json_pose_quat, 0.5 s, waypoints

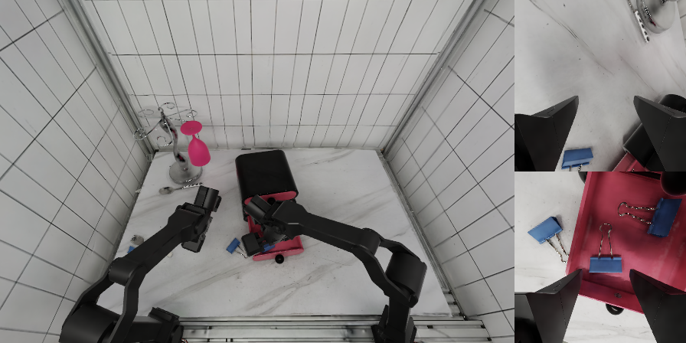R 260 22 74, 17 14 -98, 41 -91 -6, 57. L 333 242 86, 51 13 -85, 82 -37 43, 67. Camera -41 58 802, 64 0 -77, 0 -100 0
{"right": {"position": [0.260, 0.022, 0.074], "rotation": [0.049, -0.972, -0.208, -0.096], "gripper": 0.057}, "left": {"position": [0.333, 0.242, 0.086], "rotation": [0.097, 0.786, 0.555, 0.254], "gripper": 0.067}}

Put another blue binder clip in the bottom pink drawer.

{"right": {"position": [0.261, 0.022, 0.089], "gripper": 0.043}, "left": {"rotation": [0.096, 0.787, 0.555, 0.254]}}
